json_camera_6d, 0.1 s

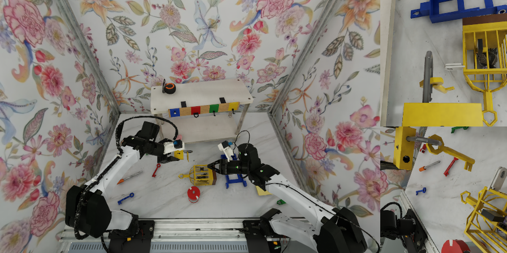R 98 184 751, -85 10 51, 52 21 83, 27. L -64 131 776, 71 29 64, 7 88 -48, 54. Camera 878, -1 -64 -77
{"right": {"position": [0.098, 0.184, 0.751], "rotation": [0.024, -0.972, 0.235, 0.518, 0.214, 0.828], "gripper": 0.027}, "left": {"position": [-0.064, 0.131, 0.776], "rotation": [0.698, -0.383, -0.605, 0.066, 0.875, -0.479], "gripper": 0.054}}

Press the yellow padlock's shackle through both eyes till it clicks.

{"right": {"position": [0.127, 0.203, 0.781], "rotation": [-0.086, -0.984, 0.154, 0.663, 0.059, 0.747], "gripper": 0.000}, "left": {"position": [-0.045, 0.103, 0.791], "rotation": [0.694, -0.326, -0.642, 0.068, 0.918, -0.391], "gripper": 0.014}}
